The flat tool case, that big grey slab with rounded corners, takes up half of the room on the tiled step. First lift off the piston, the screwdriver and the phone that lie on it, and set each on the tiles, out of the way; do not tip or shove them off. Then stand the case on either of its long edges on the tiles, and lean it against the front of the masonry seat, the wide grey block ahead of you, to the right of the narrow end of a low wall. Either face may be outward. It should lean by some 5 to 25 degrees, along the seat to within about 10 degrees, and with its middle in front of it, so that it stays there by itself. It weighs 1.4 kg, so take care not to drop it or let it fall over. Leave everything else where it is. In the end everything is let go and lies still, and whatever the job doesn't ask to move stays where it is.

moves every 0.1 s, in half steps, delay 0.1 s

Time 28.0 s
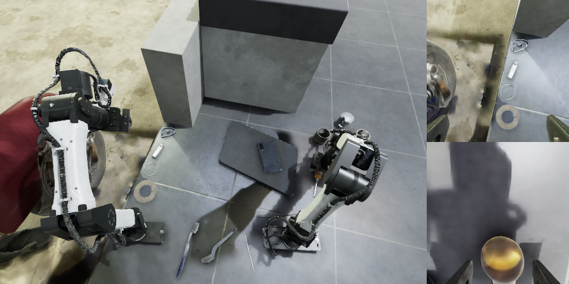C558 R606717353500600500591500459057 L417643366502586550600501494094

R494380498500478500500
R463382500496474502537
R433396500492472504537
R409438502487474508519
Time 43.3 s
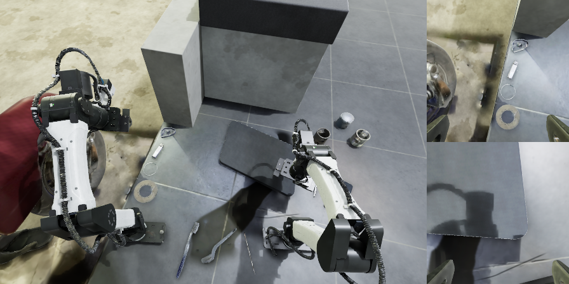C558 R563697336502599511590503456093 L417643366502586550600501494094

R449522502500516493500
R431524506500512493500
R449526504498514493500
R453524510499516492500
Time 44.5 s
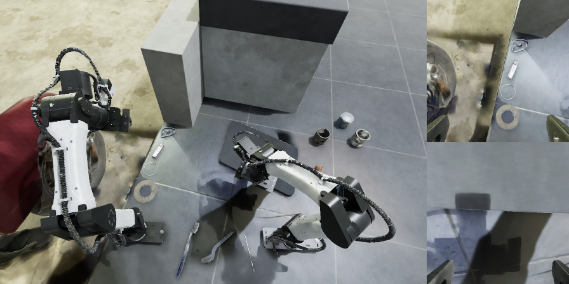C558 R532705338506599512589500454093 L417643366502586550600501494094

R485550526508510496500
R496544519506508495500
R504548508503506492500
R512548501500504490500
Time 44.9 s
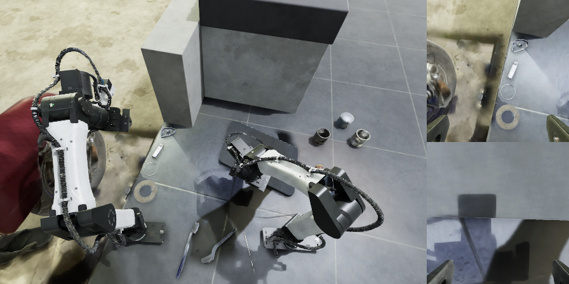C558 R528709342504599515587504451093 L417643366502586550600501494094

R514548498500502490500
R516546499500502490500
R516544499500502490500
R516542499497502490500
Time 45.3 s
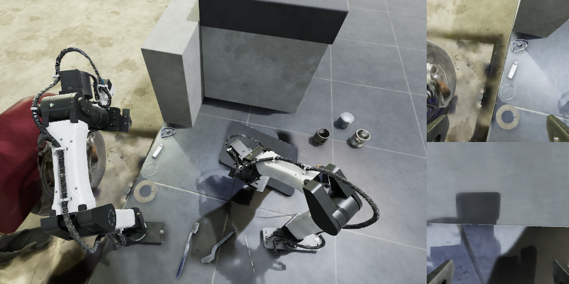C558 R528713342504599516587504451093 L417643366502586550600501494094

R517542498497502490500
R518540496497502490500
R518534493497502490500
R518528493497502490500
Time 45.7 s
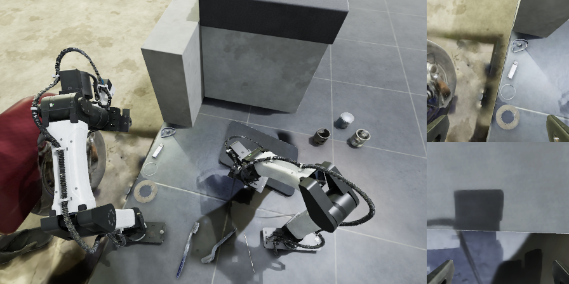C558 R528715343504599516587505451093 L417643366502586550600501494094

R519526492497502490500
R520526490496502489500
R520526490496500489500
R516520492497500490500
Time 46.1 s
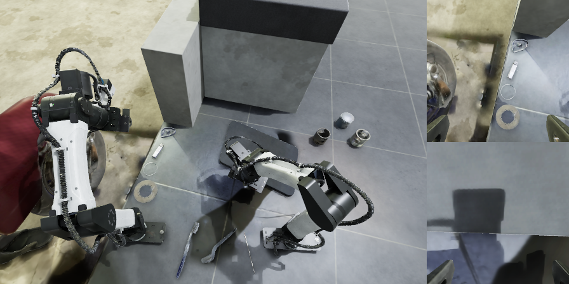C558 R528717342505599515587503451093 L417643366502586550600501494094

R511512496500500493500
R504504501
R503502502
hold
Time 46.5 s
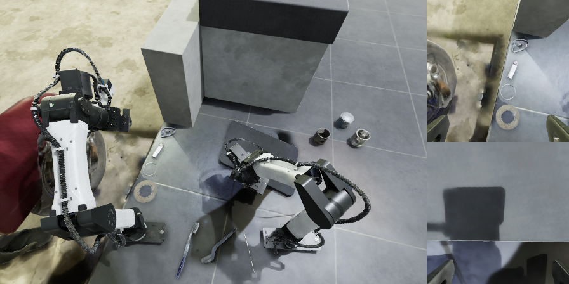C558 R530718342508599515587500450093 L417643366502586550600501494094

hold
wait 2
R508502513497502500500
R517504528
R515502534502502501500
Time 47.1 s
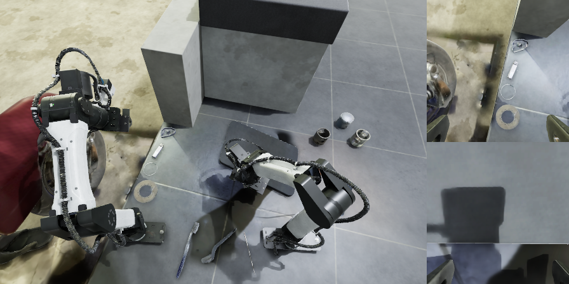C558 R532720342510599513586498449093 L417643366502586550600501494094

R507494538506500502500
R498486539510492503500
R502484541512490501500
R512482551514486501500
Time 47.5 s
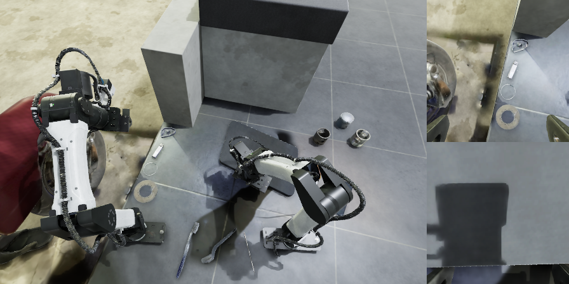C558 R534720344511599513586497449093 L417643366502586550600501494094

R520480560516484502500
R535478576520478500500
R543474592526470499500
R551474606527462500500
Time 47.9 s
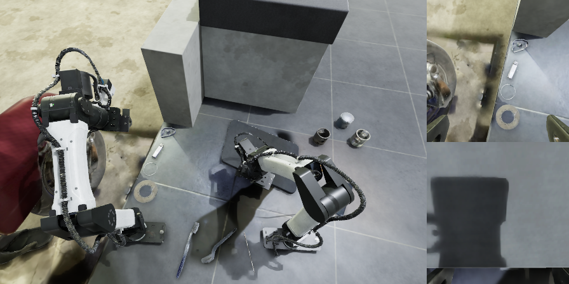C558 R539721348509599512589498455093 L417643366502586550600501494094

R552472617528456499500
R545472626527456500500
R535472636527458500500
R518470649527468500500
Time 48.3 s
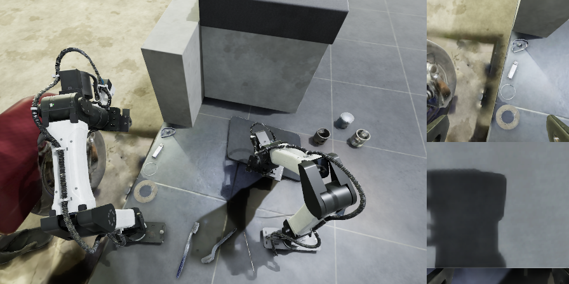C558 R549721356507599514594498467093 L417643366502586550600501494094

R510470657529476502500
R503470660530486503500
R503472660530492503500
R503472650528500503500
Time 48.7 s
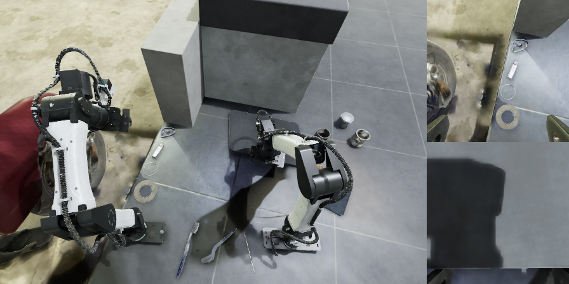C558 R551721370507599514596497472093 L417643366502586550600501494094

R503474640528504503500
R503474620528506503500
R505474604526506502500
R506474595524508501500
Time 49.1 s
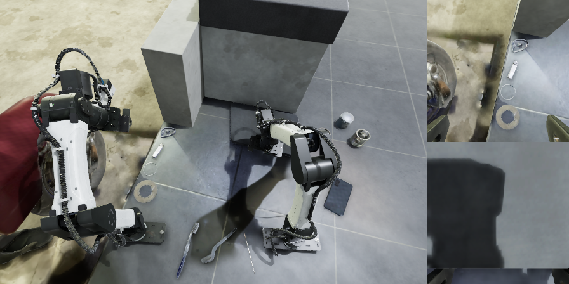C558 R551721380507599515596498471093 L417643366502586550600501494094

R508476593524508501500
R514472598529504502500
R520472597532500501500
R522470601537498500500
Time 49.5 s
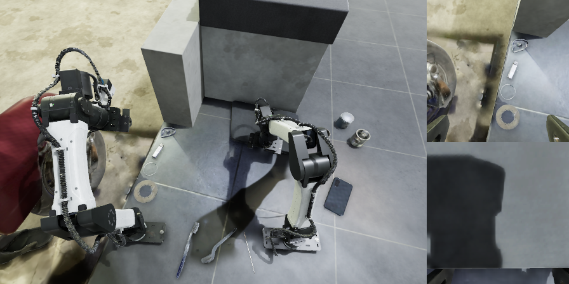C558 R551721382507599513596498471093 L417643366502586550600501494094

R525468606540496500500
R526466612541496498500
R526466615543496500500
R526464619544494498500
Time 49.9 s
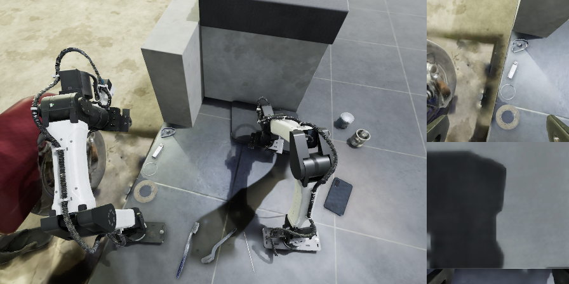C558 R552721383506599513596498473093 L417643366502586550600501494094

R524464621547494498500
R523462620546496499500
R518464616546498499500
R518464616546498499500
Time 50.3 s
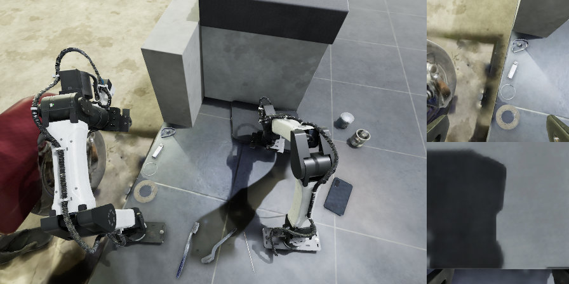C558 R553721383505599514597498474093 L417643366502586550600501494094

R520464617546498499500
R517464618546498499500
R518464616546498499500
R518462619546498499500
R518462619546498499500
R512466587536498499500 L518510503503500500500
R507468558526500499500 L534522505506500499500
R506468549523500500500 L534522505507500500500
R502470524513500500500 L544522511514498501500
R497472498506500499500 L551522518520496500500
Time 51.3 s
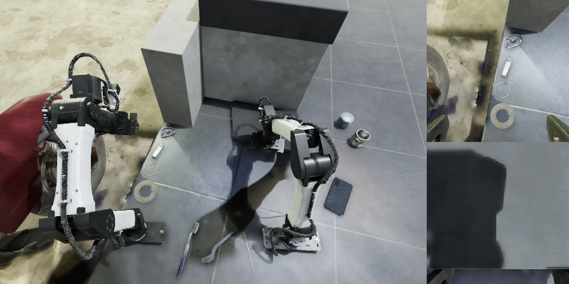C558 R553721383505599514597498474093 L423648366505587549600499491094

R493474482500500500500 L553524520520496500500
R495472484506506505470 L554522525523492500500
R498470489513514510470 L554522531526490499500
R496470495518514513485 L551520528526490499500
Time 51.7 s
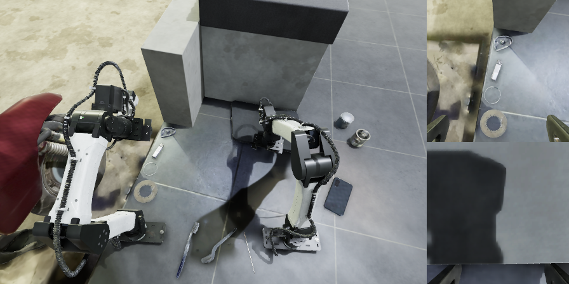C558 R554721380506599512596498472064 L434655366507585552599500487094

R494466508525518516500 L553520530527490498500
R491464518533522522500 L555518534528488496500
R490462523532522524500 L552516531527490498500
R488462526534524528500 L556516532528488496500
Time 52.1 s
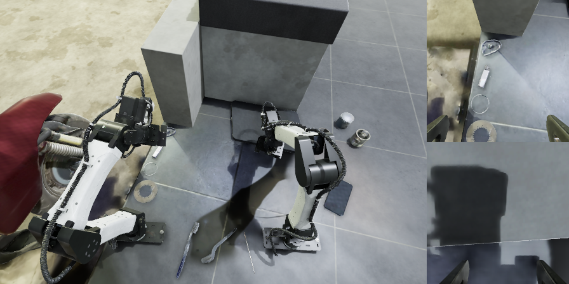C558 R555720377505598519593503463064 L445663367508582557599500486094

R486462529537524530500 L558518533528488496500
R484462525536522529500 L554516531526488495500
R484460528536522529500 L556518532526488495500
R485456534540522530500 L559522534526488495500
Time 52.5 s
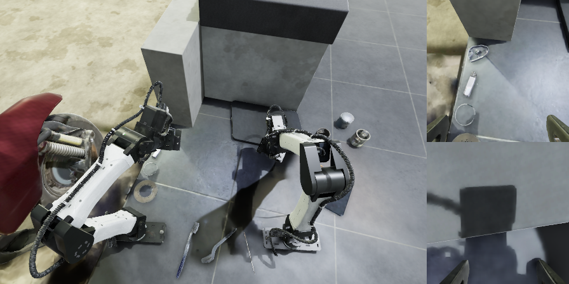C558 R556720376501596529587514452064 L454668369509577563599501486094

R486458532538520529500 L558526533524490495500
R486458532538522529500 L560528533524490495500
R486456532538522529500 L562526534525490494500
R484458531537520528500 L559522532525490494500
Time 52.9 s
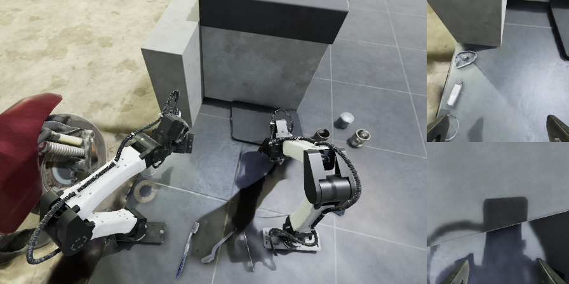C558 R556719376498591541579527444064 L465675370510573568599501485094

R486458529537520530500 L563526530525490494500
R486456529539520532500 L567526530526490492500
R484458528536518529500 L561524528525492494500
R484458528538518529500 L564526528525492494500
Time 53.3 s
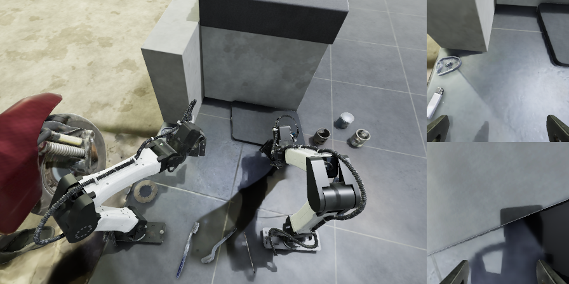C558 R557718377496586552569540439064 L476682372511569572599502484094

R485456526538520529500 L566524529526492492500
R485458524537518528500 L562522527523492492500
R485458524537518528500 L562526524523492492500
R486456525537518528500 L565526524524492491500
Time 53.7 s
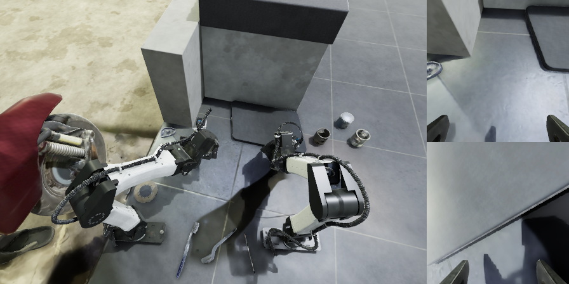C558 R557716377495578562557553437064 L486688375512564576599502483094

R488458523535518526500 L562524521523492492500
R489456522536520525500 L564526521523492492500
R492456521538522526500 L568524523524492491500
R493456520536520522500 L566514525526492489500
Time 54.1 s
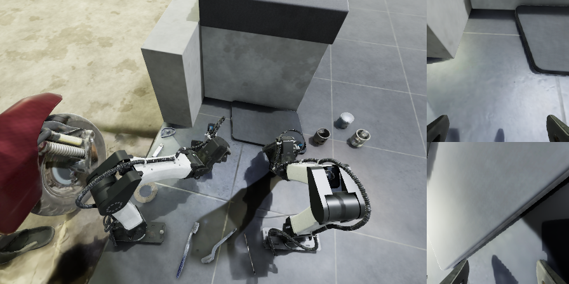C558 R557715377496570571544565438064 L495697376512560579598504483094

R491456518536520522500 L572510527527494488500
R491454518538520523500 L580504530528494486500
R493454520537518520500 L576502529526494485500
R494452521539520522500 L570514533524494488500
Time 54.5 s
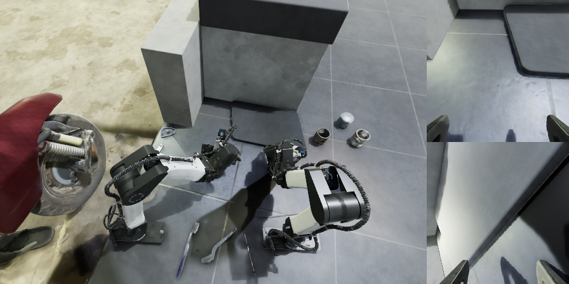C558 R557715376499562578531575441064 L506704378513554583598504482094

R495452524542522521500 L562524537523494490500
R496452525540522520500 L555522536519494492500
R498448526542524521500 L543532540516494492500
R500448523542524521500 L535534544515494494500
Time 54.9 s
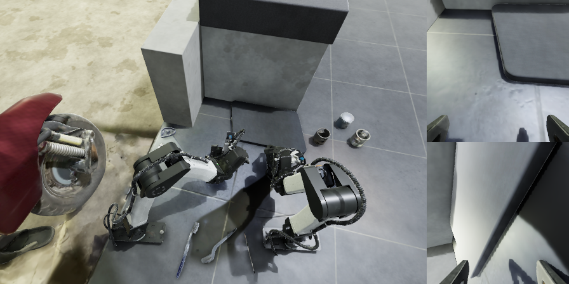C558 R557714376504554584518582446064 L513712382514550585598502483094

R500448523540522520500 L525530544514496495500
R502444521543526522500 L516530539511496496500
R503442522546530525500 L508522539511496496500
R502446521540522520500 L508510536509494494500
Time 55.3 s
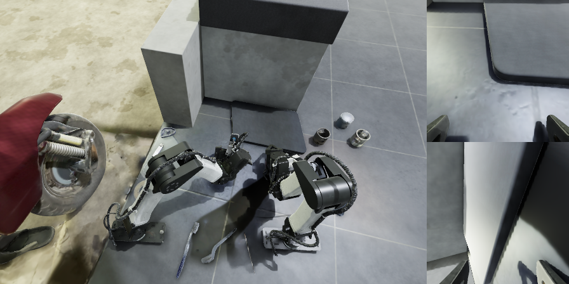C558 R558713376511545589505589454064 L516720385514549586598502483094

R507454528536516515500 L508508529508496496500
R509460534532512511500 L506510522507498498500
R506470535527508510500 L503514520
R501466536526504509500 L501516518
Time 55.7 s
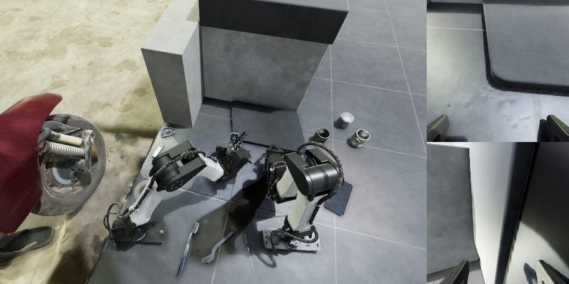C558 R559713377516538591498592461064 L518720387515546587599501483094

R499472534521502506500 L500520517502498501500
R499476534518500503500 L498524516
R499482534515500504500 L496528515
R500486533513498502500 L495534514
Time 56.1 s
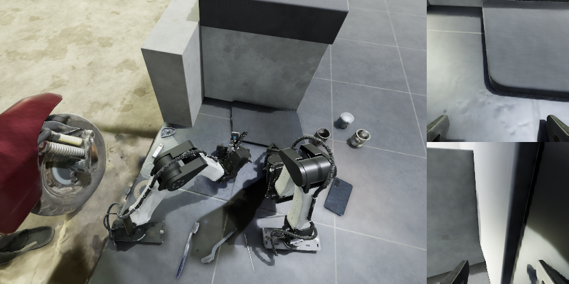C558 R559713379517535592496594466064 L518720389515545588599500483094

R500488530510498503500 L494536511496498505500
R498488523509498502500 L493536510496498505500
R494488518507496500500 L491536506494498505500
R492488517507496500500 L489536504494498505500
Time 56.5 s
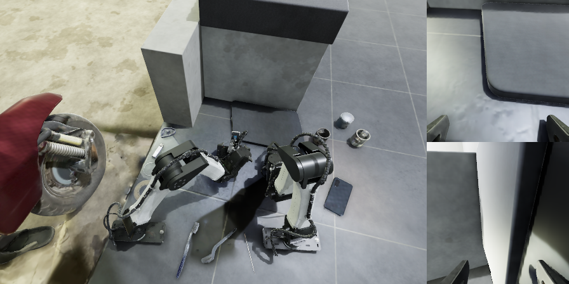C558 R560713381518533593495595468064 L519720390515544589599500483094

R494488515504496501500 L490536503494498505500
R494488515504496501500 L490536503494498505500
R494490515504496501500 L487536500494500505500
R493490512504496501500 L485534496494500505500
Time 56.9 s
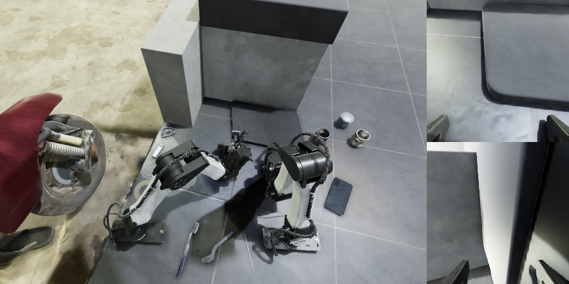C558 R560713382518532593494595469064 L519720391514543589599500484094

R494492508504496501500 L485534496494500505500
R495494504 L486534495492500507500
R496494502 L486534495492500507500
R498494503 L485534494492500507500
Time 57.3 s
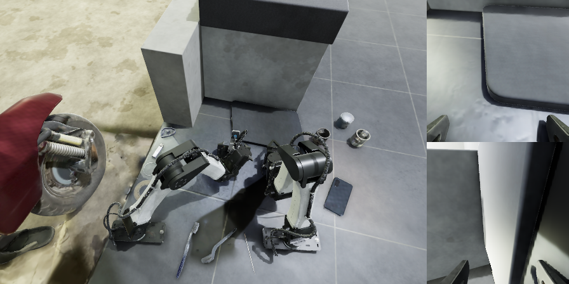C558 R559713383517532593494595469064 L519720391514543589599499484094

R498494503 L485534494492500507500
R500492503 L485534494492500507500
R500492503 L486534492492500507500
R500492503 L485534494492500507500
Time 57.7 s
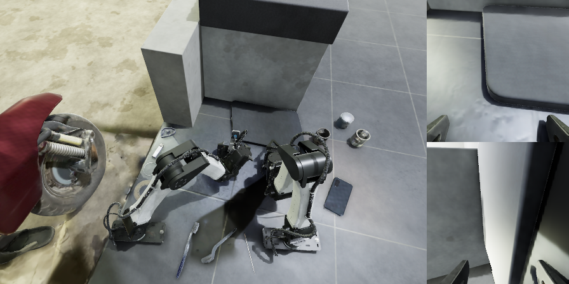C558 R559713383516531594495595469064 L519720391514543589599499484094

R499494502 L485534494492500507500
L485534494492500507500
L485534494492500507500
L485534494492500507500
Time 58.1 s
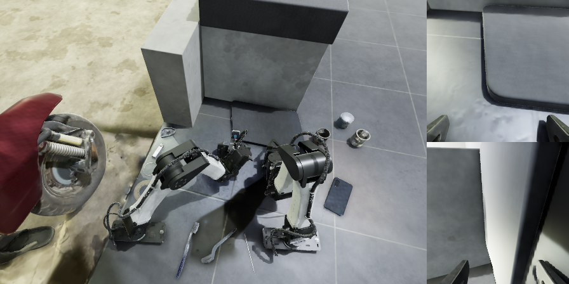C558 R559712383516531594495595470064 L519720391514543589599499484094

L485534494492500507500
R500500503 L484538498490502513500
R501500506 L482540501490502520500
R501504508 L480540507489502522500
R502510507 L479540512489500522500
R504516505 L480536510491500518500
R503516502 L481536508492500517500
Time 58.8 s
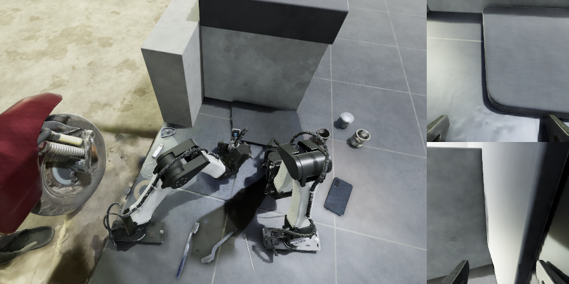C558 R560713384517530594495595471064 L519720393514543589599501485094

R502510501 L476528515494496511500
R502506501 L473522522495492506500
R503506500 L466506539501484496500
R503506500 L459494552504478488500
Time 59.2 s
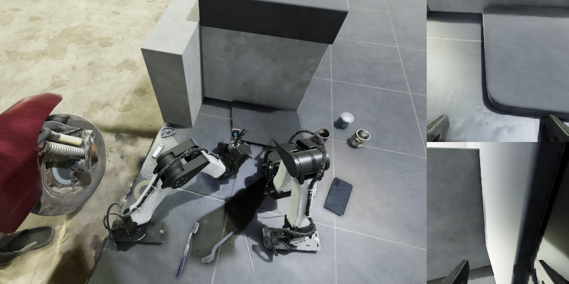C558 R560713385517530594494596471064 L519720393514543589599501485094

R501506498 L459490554504476485500
R501506498 L457480560507472478500
R501506498 L454472568510470473500
R501506498 L452464574511468468500
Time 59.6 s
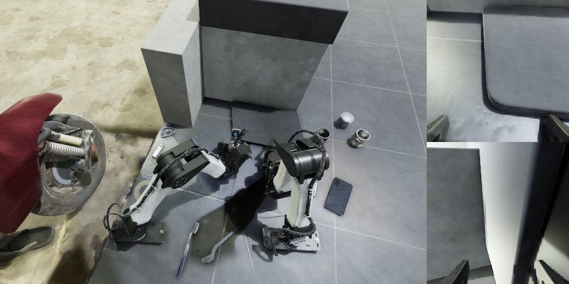C558 R560713385517529594494596471064 L519720393514543589599501485094

R501506498 L452464574511468468500
R501506498 L450460577512466464500
R501506498 L449454582514464461500
R501506498 L448450583516462459500
R500504497 L447446588516460455500
R500506497 L444442591519458452500
R501506496 L443438592520458450500
R500504497 L445438594520458450500
R500506497 L443438592520458450500
R500504497 L443438592520458450500
R500504497 L443438592520458450500
R500504497 L443438592520458450500
R500504497 L443438592520458450500
R500504497 L443438592520458450500
R500504497 L443438592520458450500
R500504497 L443438592520458450500
R500504497 L443438592520458450500
R500504497 L443438592520458450500
R500504497 L443438592520458450500
R500504497 L443438592520458450500
R500504497 L443438592520458450500
R500504497 L443438592520458450500
R501504498 L443438592520458450500
R501504498 L443438592520458450500
R500504497 L443438592520458450500
R501504498 L443438592520458450500
R501504498 L443438592520458450500
L443438592520458450500
L442430597520454440500
L439422602522452431500
L442418604521452426500
L442420607521452426500
L444420608521452426500
L444420608521452426500
L444420611521452426500
L444418611521452426500
L444420608521452426500
L444420608521452426500
L444418608521452426500
L444420608521452426500
L444420608521452426500
L444420608521452426500
L444420605521452426500
L444420605521452426500
L500500500500500500500
hold
L491492498
L490490500
L488490499
L487488498
L488488496
L488488496
R499494492 L484482485
R498490489 L481478476
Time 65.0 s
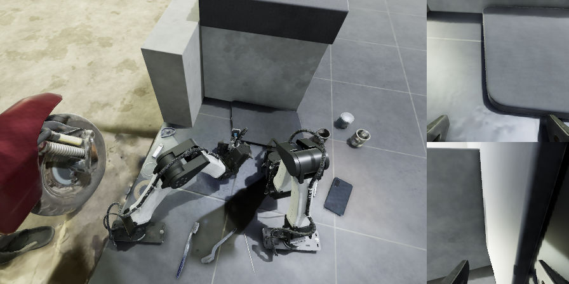C558 R560713385517529594494596471064 L519720393514543589599500485094

R498486486498498499500 L478474469498496499500
R494482491 L485474474
R494480495 L488470476
R494482495 L491466476
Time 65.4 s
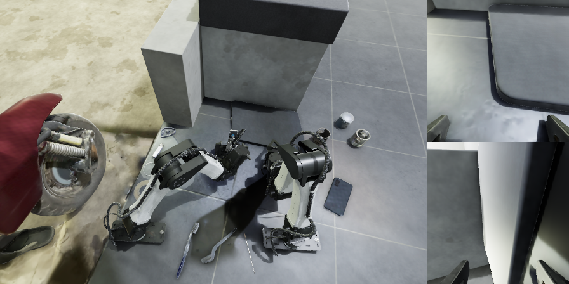C558 R560713382517532593495595468064 L517720392513544589599500486094

R492480494 L490464473500500500500
R492476494 L492460471
R491474496506498499500 L497456470500500500500
R491472498507498500500 L500452473
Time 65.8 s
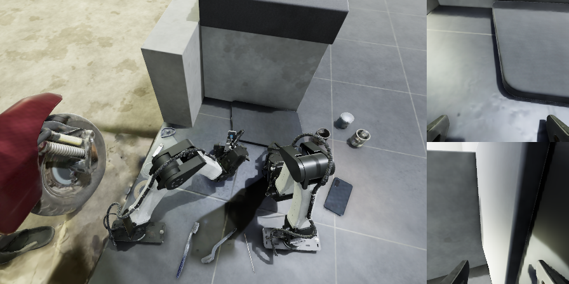C558 R561713381517534592496594466064 L514720390512546588599501487094

R492472501509500502500 L504452478
R492472504510500500500 L506454482
R492472507512500501500 L505454486505500496500
R492472507512500501500 L507452488506500495500
